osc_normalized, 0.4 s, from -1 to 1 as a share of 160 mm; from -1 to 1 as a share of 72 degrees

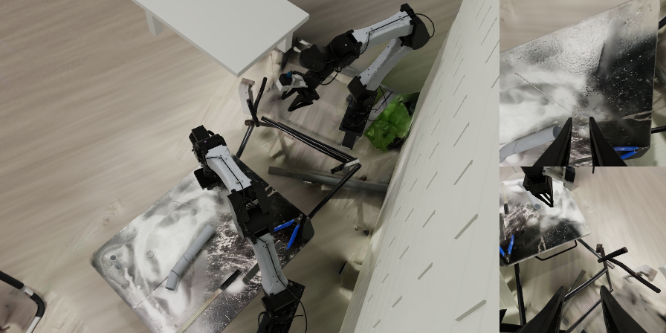R 209 -185 194, 49 49 -72, 71 -70 0, 49. L 333 126 80, 5 -3 -100, -63 -78 0, 25. Camera -65 780 1506, 19 -46 -87, -92 -39 0

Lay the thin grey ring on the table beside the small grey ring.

[0.000, 0.000, 0.000, 0.000, 0.000, 0.000, -0.06, 0.094, 0.142, 0.000, 0.002, -0.003, 0.048, 1.00]
